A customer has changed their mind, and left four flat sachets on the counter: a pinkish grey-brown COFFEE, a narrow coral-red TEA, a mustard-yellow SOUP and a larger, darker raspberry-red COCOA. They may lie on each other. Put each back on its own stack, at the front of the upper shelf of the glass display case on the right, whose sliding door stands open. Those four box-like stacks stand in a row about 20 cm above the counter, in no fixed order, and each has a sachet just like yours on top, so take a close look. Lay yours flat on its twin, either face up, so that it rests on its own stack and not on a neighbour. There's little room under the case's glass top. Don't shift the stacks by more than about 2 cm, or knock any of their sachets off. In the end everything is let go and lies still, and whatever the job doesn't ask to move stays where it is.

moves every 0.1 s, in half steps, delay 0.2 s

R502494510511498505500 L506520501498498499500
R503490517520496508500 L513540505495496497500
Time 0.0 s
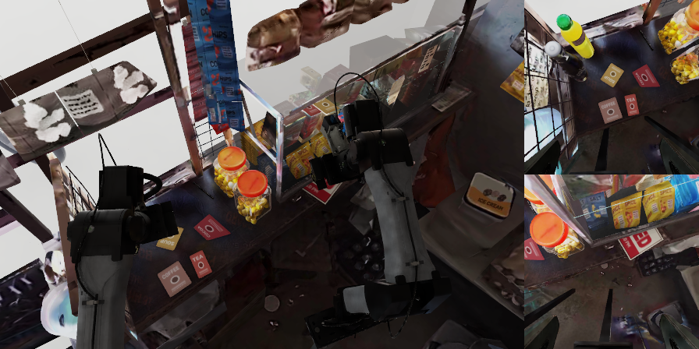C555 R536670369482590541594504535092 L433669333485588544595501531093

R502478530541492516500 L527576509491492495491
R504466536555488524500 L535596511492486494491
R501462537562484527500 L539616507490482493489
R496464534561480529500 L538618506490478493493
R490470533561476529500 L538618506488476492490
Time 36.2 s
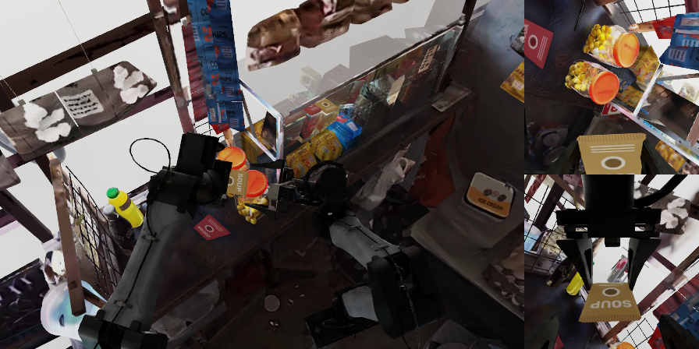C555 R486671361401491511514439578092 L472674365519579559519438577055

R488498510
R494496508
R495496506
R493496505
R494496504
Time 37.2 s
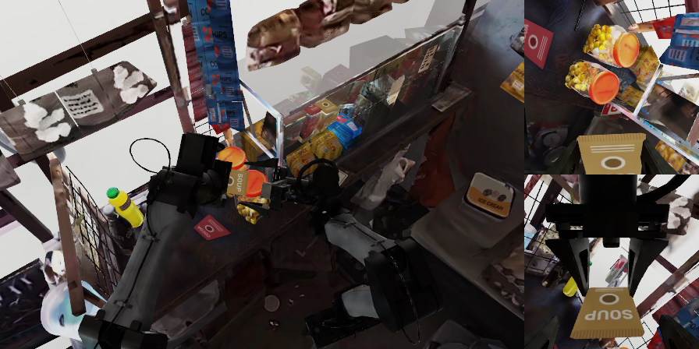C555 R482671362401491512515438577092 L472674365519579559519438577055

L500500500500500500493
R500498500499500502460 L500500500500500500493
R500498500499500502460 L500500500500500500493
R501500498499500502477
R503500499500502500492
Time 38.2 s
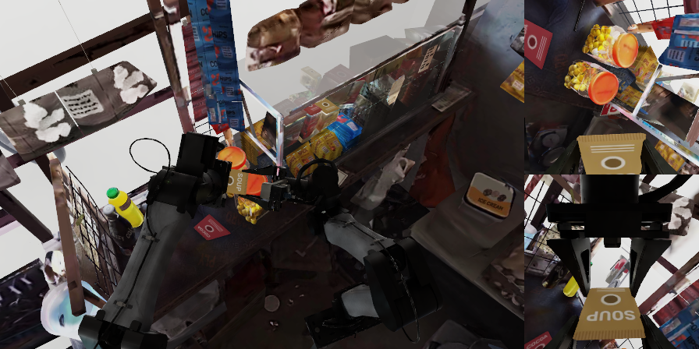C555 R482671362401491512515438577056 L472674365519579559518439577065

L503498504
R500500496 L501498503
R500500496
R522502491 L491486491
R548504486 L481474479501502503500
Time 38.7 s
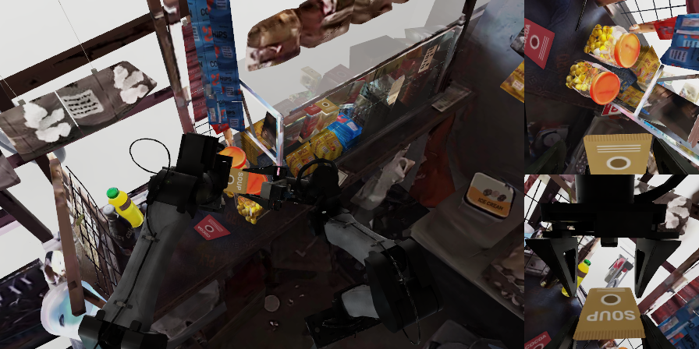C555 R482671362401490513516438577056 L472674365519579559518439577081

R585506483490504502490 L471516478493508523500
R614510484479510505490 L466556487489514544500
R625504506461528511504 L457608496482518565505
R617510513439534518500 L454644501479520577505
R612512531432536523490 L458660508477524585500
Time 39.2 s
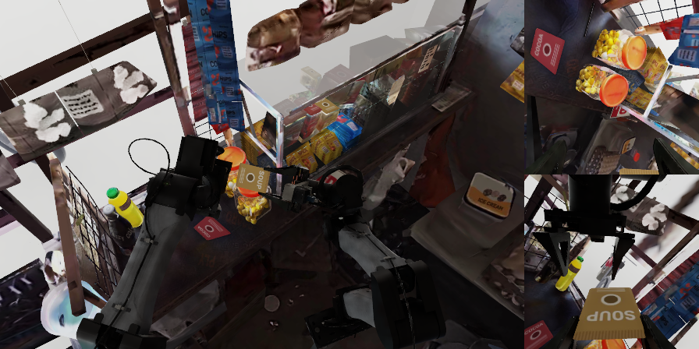C555 R500668362404486524527439574055 L469679361510584554530446579083

R614512545433536526490 L453666508475524588500
R617522562436532528504 L450662506475522588500
R616524568442526529500 L448656505476522587500
R616524575449520530490 L453642505480516570505
R617524587453516530490 L457628505484512553505
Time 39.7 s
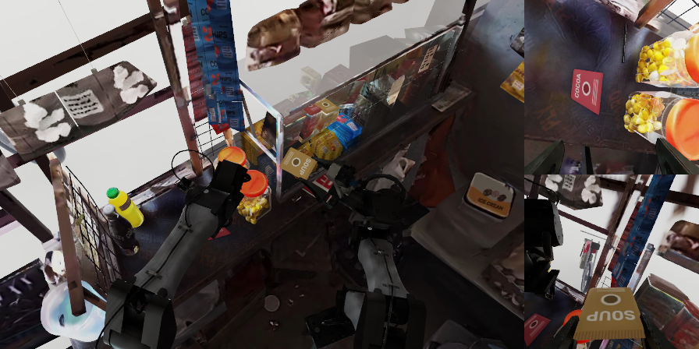C555 R525667372418485556557470576055 L464711362476587543561479576085

R617516587459514531504 L464600504491506536500
R619518588460514529500 L470582501493504523500
R620512586463514528490 L479552498494502517500
R622512587466516527490 L482532495493502514500
R588514583472512524504 L483518498495500511500
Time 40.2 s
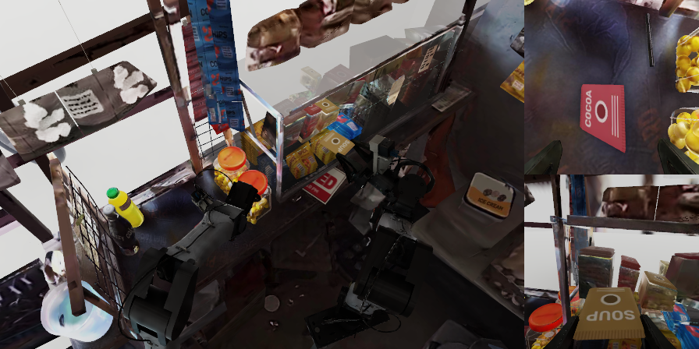C555 R549671390430487570571499570055 L460729363463583541567494574089

R555512577479510519500 L485518499495500511500
R514506565488506510490 L486518497495500509500
R492502559495506504490 L486518497495500509500
R486500540503504499504 L487514498496500507500
R496502525 L490510497497500505500
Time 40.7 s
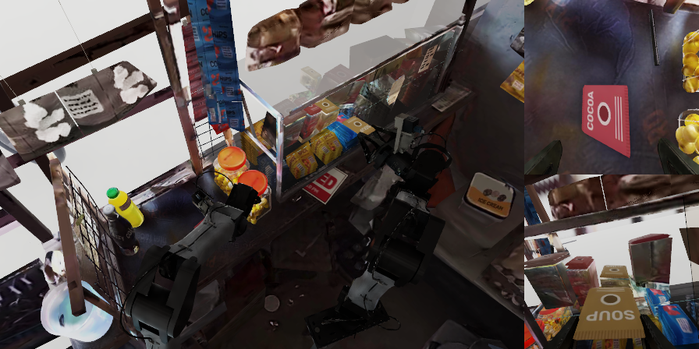C555 R561673406437491577575522563055 L459731363461583540568497573089

R508506515501504498490 L494504499
R505506512
R504506509500502500504
R504506509
R503504508500500500490
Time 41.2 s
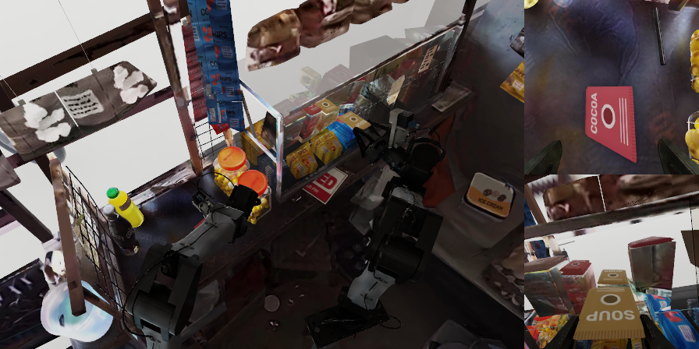C555 R560672408438491578576521562055 L459732363459582539569499573089

R500502504
R499498502501500498504
hold
R500498500501500498490
hold
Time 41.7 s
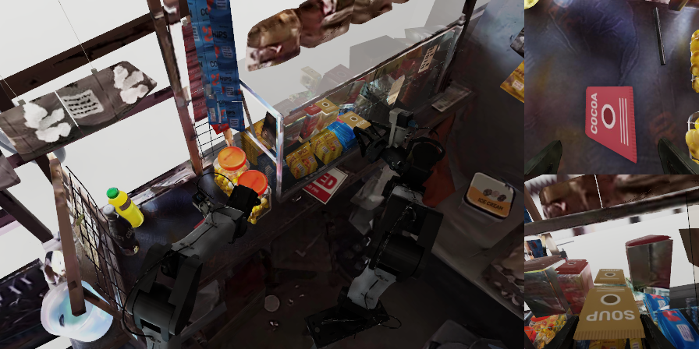C555 R561673410439491579576520562055 L459732363459582539569499573089

R500500500500500500504
hold
R487498516500496500500 L495520504
R474496534500494500490 L491538509
R460498551 L487552507497500501494
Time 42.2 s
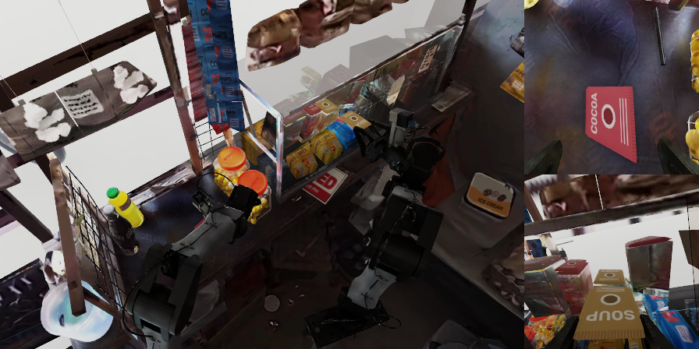C555 R560673410438491578576520562055 L459733363459582540568498573089

R454502559500498500504 L487554504495500502494
R453502561 L492544503
R455502562 L497534501
R462504557503506499490 L500518500
R466506552503506499490 L500508500
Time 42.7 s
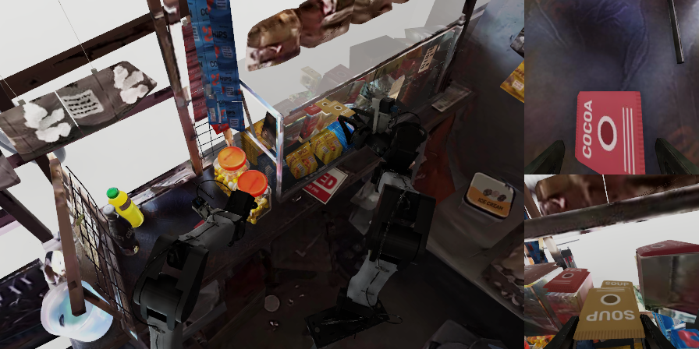C555 R549672421434491575572520566055 L456743365458582539568500574084

R478512543500506500504 L501506498
R485518533500506500500 L501506498
R496514521 L502506496
R501510512500504500490 L501506498
R504502506 L501506498
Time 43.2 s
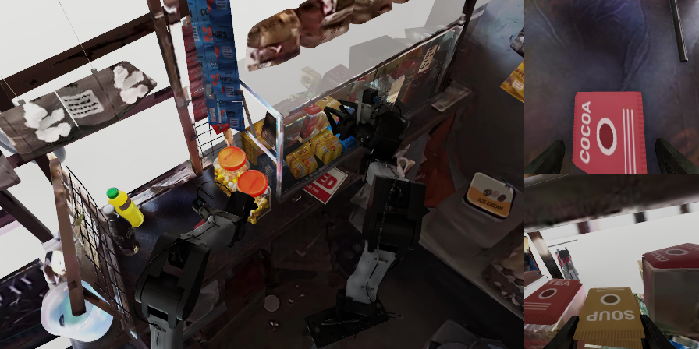C555 R543674429435491576574520565055 L456743365458582540568500573084

R503502504502502501504 L502506496
L501506498
L501506498
R500504500499500502490 L501506498
L501506498
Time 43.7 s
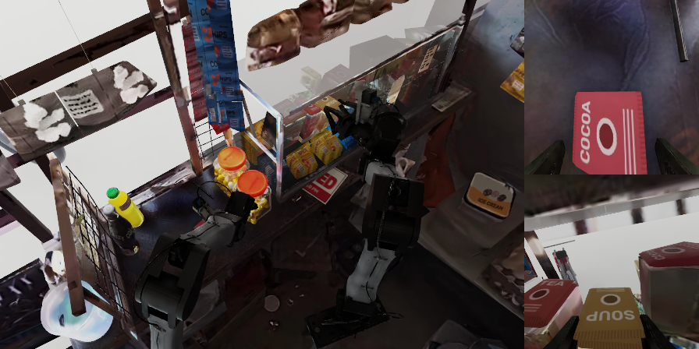C555 R543674430437491577575519564055 L456743365458582540568500573084

R498502499499500502504 L501506498
L501506498
L501506498
L501506498
R500504500497500501490 L501504498
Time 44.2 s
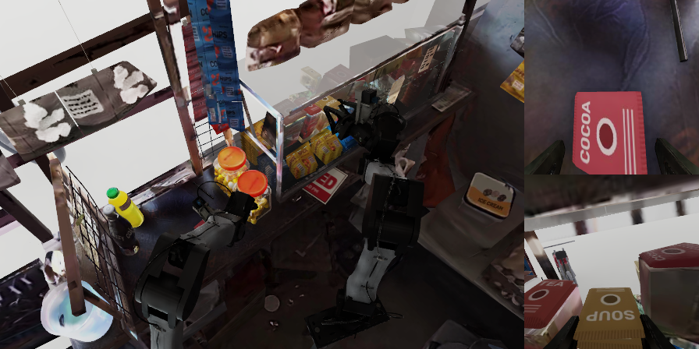C555 R543674430437490577575518564055 L456743365458582540568500573084

R500504500498500499514 L499506497
R500504500498500499512 L501508498
R512500486498500499507 L499508497
R525496473 L500508496
R545496447 L500508496
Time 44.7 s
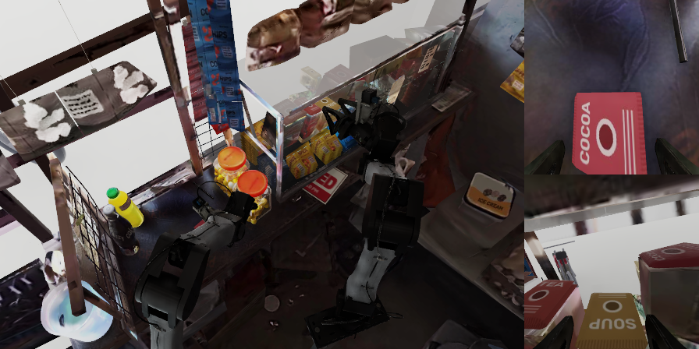C555 R543674430437490577575519564066 L456743365458581540568500573084

R562490422 L500508496
R552480394505494494500 L500508496498500499472
R532476377510488489500 L500508496498500499472
R468478369515480479500 L505508496497500496486
R419480369520476470500 L507508495497502496492
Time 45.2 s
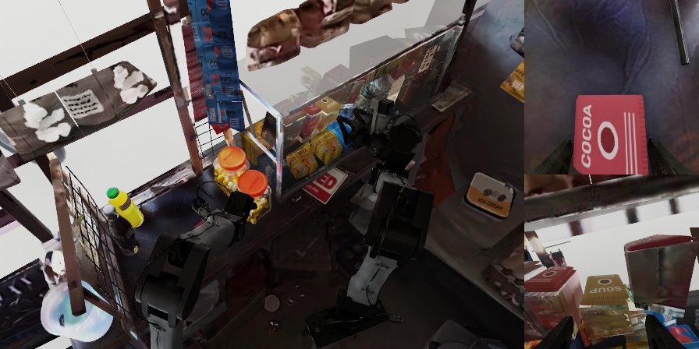C555 R554675420440491579577519561066 L455743365457581540568500573067

R388478368526476462500 L507484495497502496493
R378478370533476458500 L507462495497502496493
R380480374536478456500 L511430497499518502490
R383484377539480455500 L513402500502536505490
R392488382544476457500 L518372505503572515490
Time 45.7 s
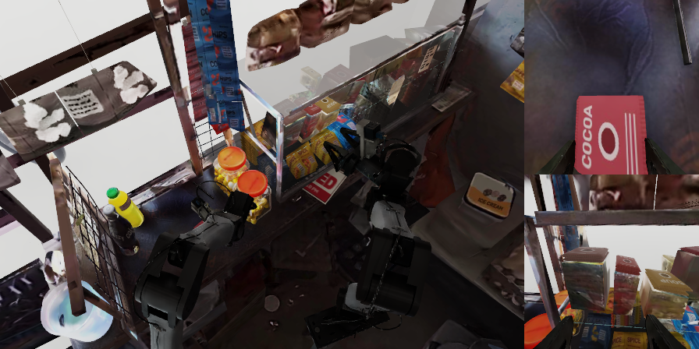C555 R535670393428495569569500572066 L455743364457582537569503573063

R403490387550476463500 L518350509507600526504
R415504398552468473511 L517340511509618536500
R422514402554460478511 L515344506505628543500
R431524406553448484517 L519354503506632546500
R434534401551436488512 L524356501509636545500
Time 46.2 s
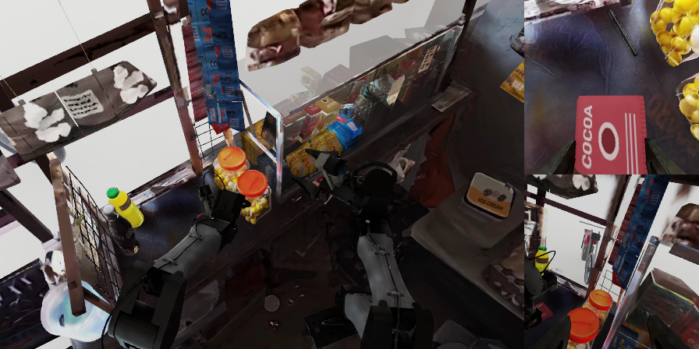C555 R515666372415493552551466579073 L458727363474581552594509533063

R429538423534442490510 L531360500516638544500
R424554450506452492505 L540356500522640540500
R428534474501470494500 L550346508535642533500
R435518491500486496500 L557332511544642527500
R462502501507498499500 L563330508552644522500
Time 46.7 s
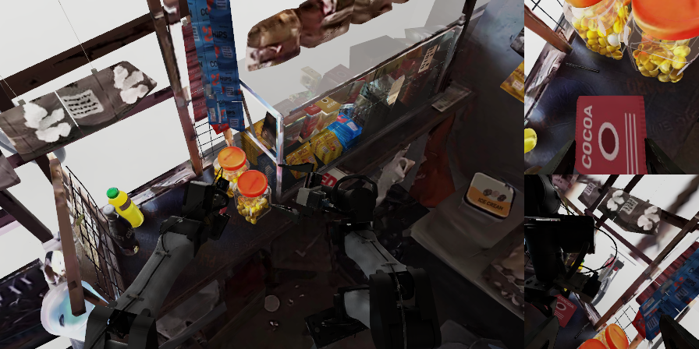C555 R498671358402486515520441578092 L461709362509580559581528449063

R485484508515504501500 L568330503556644518500
R500484509513506502500 L568338503558642514500
R500484504511504501500 L569352502559640512500
R501486503508504502500 L558374501554618508500
R501486503506502501500 L549386500554596505500
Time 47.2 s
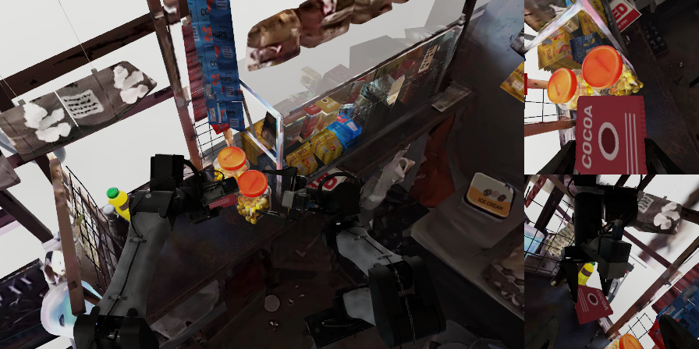C555 R493673357402488512517441579092 L469688364551574544517542411063

R499488502 L535408498546564501500
R500490500 L521426498540538500500
R501496498 L513442493529520501500
R501496498 L508448493522510500500
L508450493518506500500
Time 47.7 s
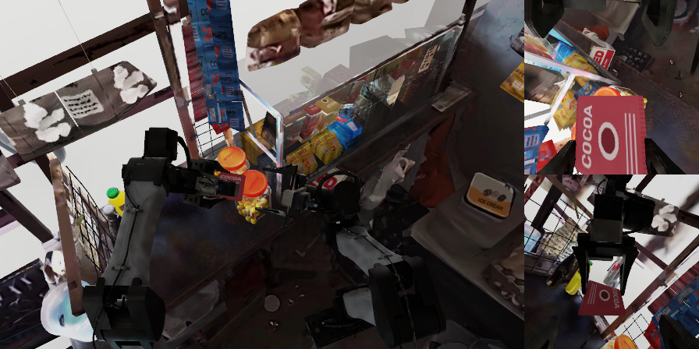C555 R493671358402487513518439577092 L474680365567567532483555419063

L505450494516504499500
L505454494513504500500
L505464491511502501500
L505476491507502499500
L502484492
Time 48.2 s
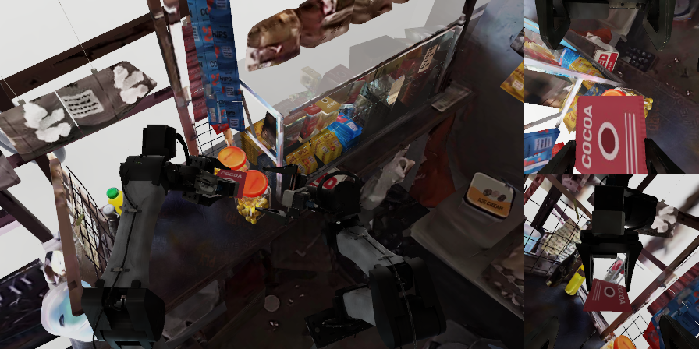C555 R493671358402487513518438577092 L474676365567566534481560422063

L502492496
hold
hold
hold
R486502509503498504500
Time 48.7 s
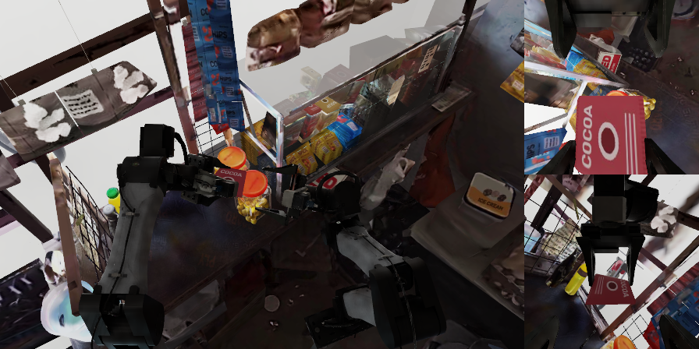C555 R493671358402487513518438577092 L475674364568565535481561423063

R472506519506496505500
R461510527502496505500
R459516533
R459506524
R460502517
R464504513
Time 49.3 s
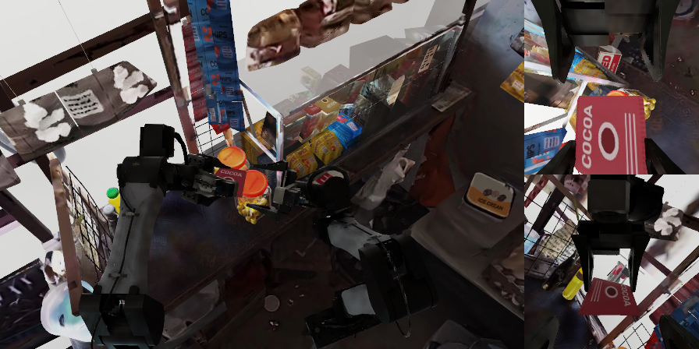C555 R486671361402484509517437576092 L475674364568565535481561423063

R469510513
R480510512
R490510511
R495508509
R496510507
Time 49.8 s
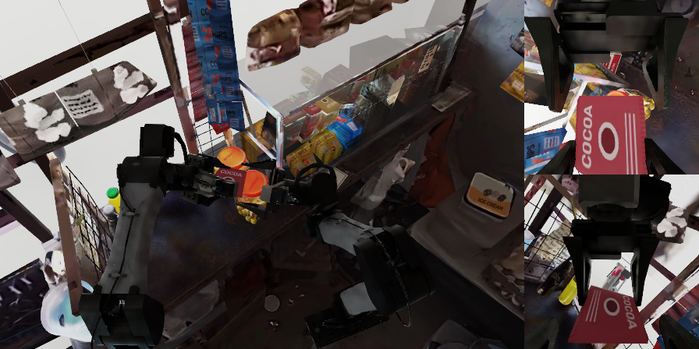C555 R481671362402484509518436575092 L475674364568565535481561423063

R495510506
R495510504
R496508503
R499504502
hold
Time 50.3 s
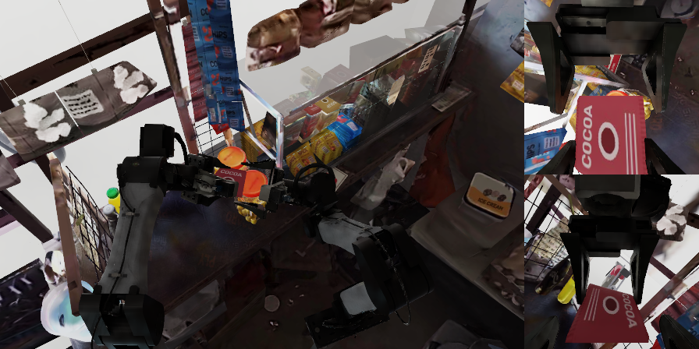C555 R480672362402484510518437575092 L475674364568565535481561423063

hold
hold
R500502500500500500464
R500502500500500500464
R500502500500500500482
R502500501500502500493
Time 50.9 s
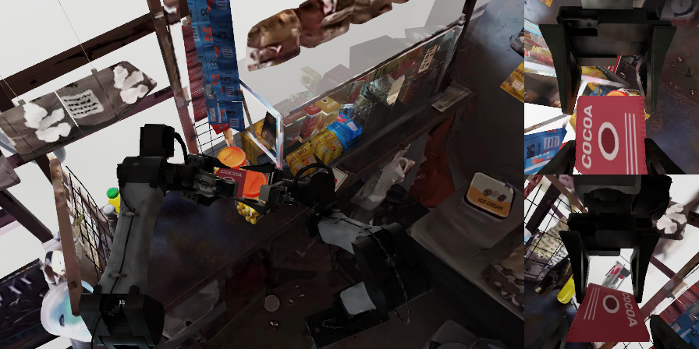C555 R480672363402484510518437575069 L475673364568565535481562424063

R502500501500502500493
R502500501500502500493
L499502497499498502528
L499502497499498502528
L498502499499498502516
hold
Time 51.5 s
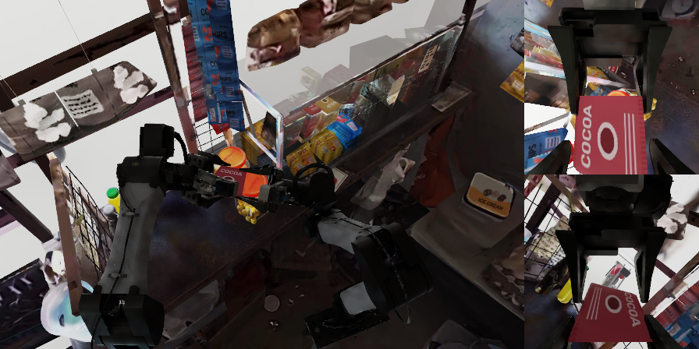C555 R480672363402484511519437575063 L475673364568564535481562424089

hold
hold
R522500491 L481492493
R546500485499502497490 L465480489
R585502478491508495490 L459476488491480500500
R616500476481514497504 L457476492486464497500
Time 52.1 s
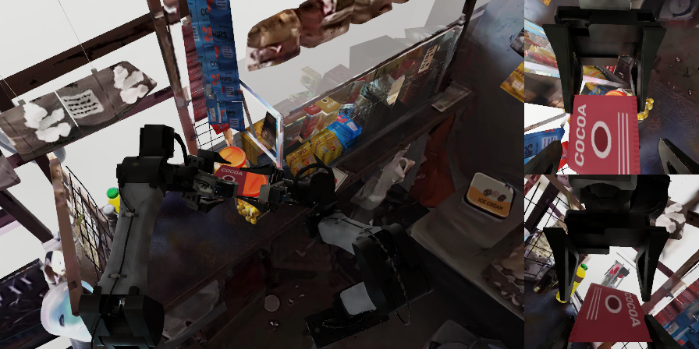C555 R481672363402484512520436575063 L474674363567566534481560422089

R632496480464522504500 L466490487471444496500
R633496485445528510490 L470504484460430495500
R630496501439530518490 L472518488458432494500
R626494513442530522504 L478524495462440496500
R620498534446528522500 L488524501472460497500
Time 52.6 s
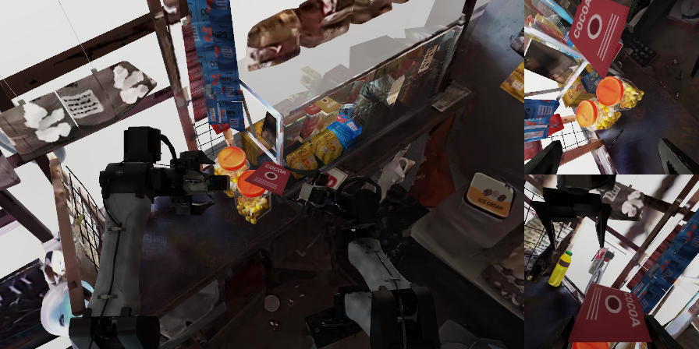C555 R511667362410484540542449575063 L466669359556571543507548413089

R618500547451524522490 L494520504481476497500
R612492562465522520490 L497516501489486499500
R612484575474520520504 L500514500494492499500
R613480582481522519500 L500514500494496499500
R615478586484522519490 L502510501
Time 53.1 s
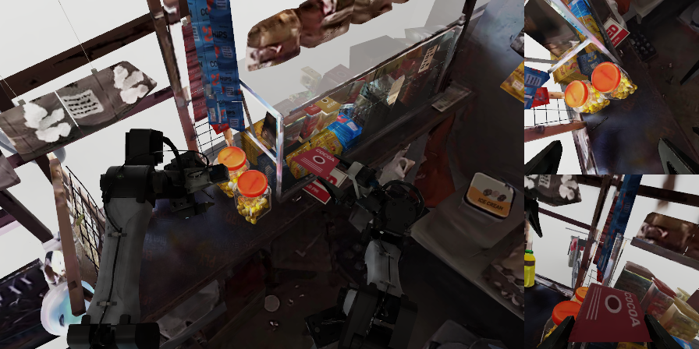C555 R535665372424485563564471571063 L465670358550575544522539410089

R617476587486526518490 L503508504
R620468586492528516504 L501508503
R625470589494532515500 L501508503
R628472592494534515490 L501508503
R598476589496528512490 L501506503
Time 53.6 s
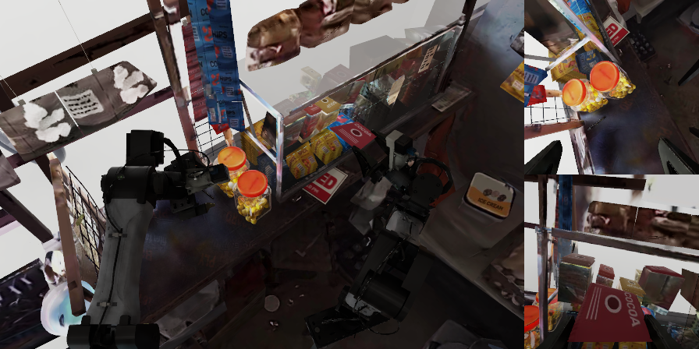C555 R561662392439484578580488559063 L465671358549575544523537410089

R567476584501524507504 L501506503
R528482573504516502500 L501504503
R502488566505510498490 L501504503
R495490545506506496490 L501504503
R502492526506504496504 L501504503
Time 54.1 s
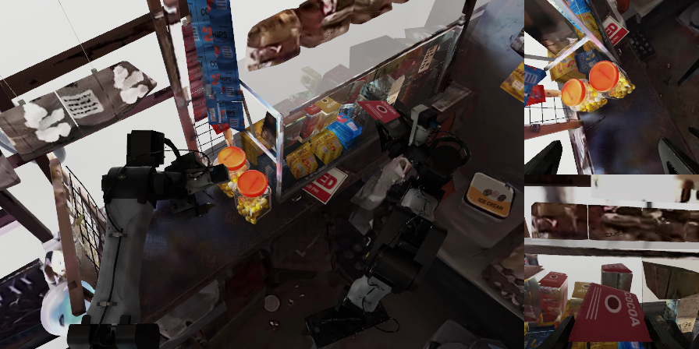C555 R572660408451484586587497549063 L465671358549575544523537410089

R509494514504504497500 L499504502
R506496510503502499490
R504494509
R504496509503500499504
R503496508
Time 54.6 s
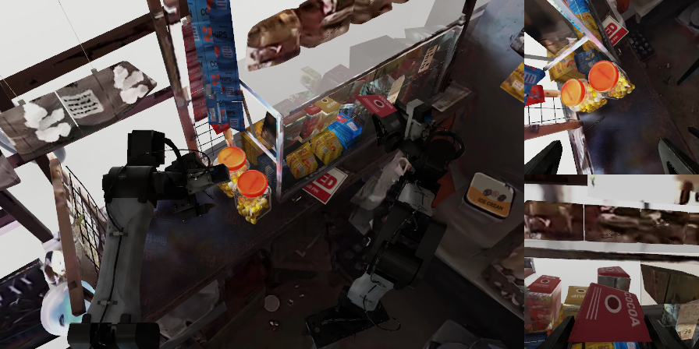C555 R572660410453483587588495547063 L465672358549575544523537410089

R500498504501500498490
R497496501
R498496499501500498504
hold
R498498499500500500490
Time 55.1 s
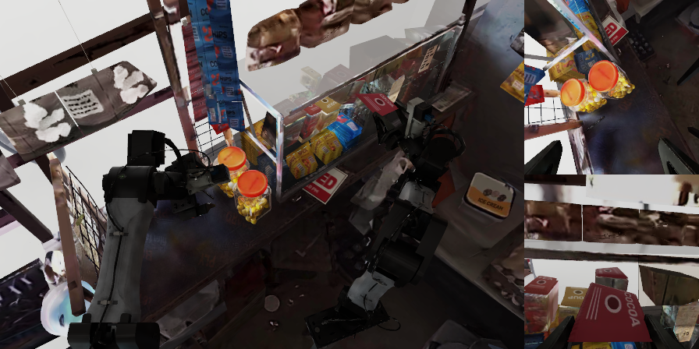C555 R573659411453483587588494547063 L465672358549575543523537410089

R482496513491504500490
R465494525479510501504
R454480537489510495500
R457456545506510488490
R468464558510510489490
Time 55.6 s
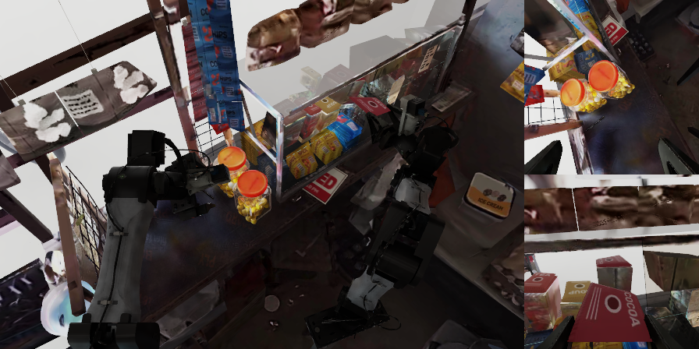C555 R567663416454494589589505546064 L465672358549575543523537410089

R476488569505508496490
R480508578498508499490
R480514579497506501504
R479508572
R480504566500504500490
